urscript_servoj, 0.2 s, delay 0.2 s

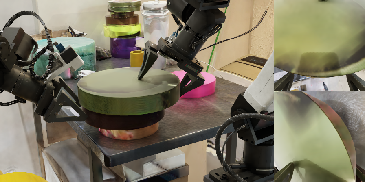R joints 4 61 47 -55 -27 29, 220 -260 97, 30 47 -83, -26 -80 -54, 94. L joints -43 121 85 -18 49 43, 273 -84 58, -24 -81 -53, -97 26 4, 94. Camera -459 160 350, 84 -44 -32, -48 -88 -3
servoj([0.0640, 1.0618, 0.8211, -0.9538, -0.4700, 0.5066]) # right
rq_move(0) # right
servoj([-0.7563, 2.1043, 1.4758, -0.3104, 0.8556, 0.7539]) # left
rq_move(0) # left

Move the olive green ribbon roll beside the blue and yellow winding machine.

servoj([0.0764, 1.0689, 0.8251, -0.9122, -0.4508, 0.5135]) # right
servoj([-0.7552, 2.0892, 1.4737, -0.3081, 0.8588, 0.7540]) # left
